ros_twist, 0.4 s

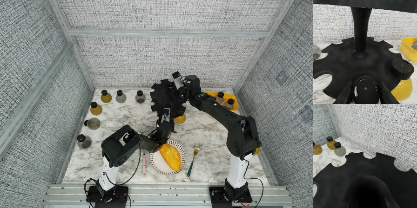R 518 -17 252, 69 61 -39, 66 -75 -1, 38. L 401 -5 125, 95 -22 -21, -21 -98 6, 41. Camera -126 66 888, 63 0 -77, 0 -100 0

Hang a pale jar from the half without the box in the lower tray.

right_twist: {linear: {x: 0.000, y: 0.000, z: 0.000}, angular: {x: 0.00, y: 0.00, z: 0.00}}
right_gripper: {position: 0.032}
left_twist: {linear: {x: 0.000, y: 0.000, z: 0.000}, angular: {x: 0.00, y: 0.01, z: 0.00}}
left_gripper: {position: 0.036}
